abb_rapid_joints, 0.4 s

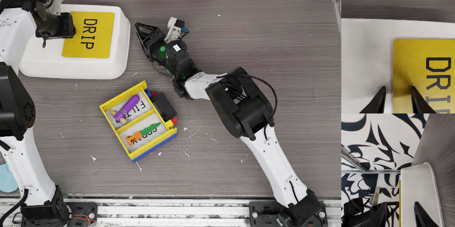R joints 36 152 94 56 -7 89, 535 98 74, 74 67 0, 0 -1 -100, 40. L joints 4 127 109 -49 7 3, 527 319 89, 40 -9 -91, -3 -100 8, 40. Camera -8 -7 851, 33 1 -94, 0 -100 -2
T_ROB_R: MoveAbsJ [35.5,151.5,94.3,56.1,-7.0,89.4], vmax, fine, tool0;
T_ROB_R: g_MoveTo 39.8;
T_ROB_L: MoveAbsJ [3.8,127.2,109.5,-48.5,6.7,3.4], vmax, fine, tool0;
T_ROB_L: g_MoveTo 39.8;

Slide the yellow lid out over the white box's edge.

T_ROB_R: g_MoveTo 40.0;
T_ROB_L: MoveAbsJ [1.8,127.5,110.6,-50.0,6.1,-0.2], vmax, fine, tool0;
T_ROB_L: g_MoveTo 40.0;
